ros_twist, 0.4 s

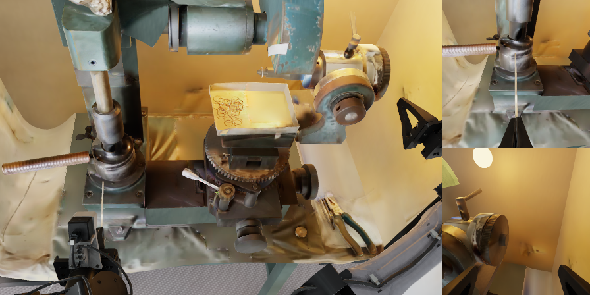R 292 -435 480, 98 22 0, 22 -98 -2, 91. L 201 112 215, 95 -8 -30, -6 -100 6, 2. Camera -122 -8 907, 59 -14 -79, -9 -99 11

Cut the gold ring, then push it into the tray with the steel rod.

right_twist: {linear: {x: 0.000, y: 0.000, z: 0.000}, angular: {x: 0.00, y: 0.00, z: 0.00}}
right_gripper: {position: 0.092}
left_twist: {linear: {x: 0.037, y: -0.145, z: 0.180}, angular: {x: -0.27, y: 0.00, z: -0.12}}
left_gripper: {position: 0.000}
